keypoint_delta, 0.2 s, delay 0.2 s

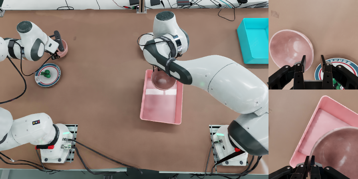R 125 848 410, 7 99 -15, 31 -16 -94, 7. L -542 945 572, -6 98 18, 31 19 -93, 39. Camera 1046, -2 95 32, 100 2 0

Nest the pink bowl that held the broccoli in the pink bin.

R499505446505497485503498500 L500500500501501496499499504
